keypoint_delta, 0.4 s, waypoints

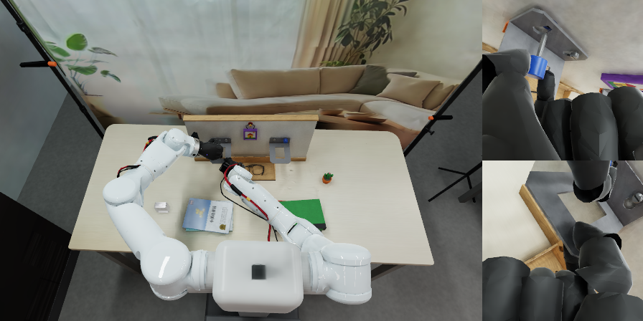R -82 1118 697, -30 -1 95, 2 -100 -1, 1, tips 2 -147 181, 1 -156 181, -20 -127 109, -5 -129 101, 11 -124 92. L -140 1086 735, 1 80 60, 100 0 -2, 15, tips -19 126 187, -23 150 182, -34 122 110, -15 126 104, -3 128 97. Camera 1277, -2 85 52, 100 2 0

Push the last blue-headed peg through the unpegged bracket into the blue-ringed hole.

R500500500500496500500505500t499500500i500500500 L500499509485499500516499500t500500500i500500500
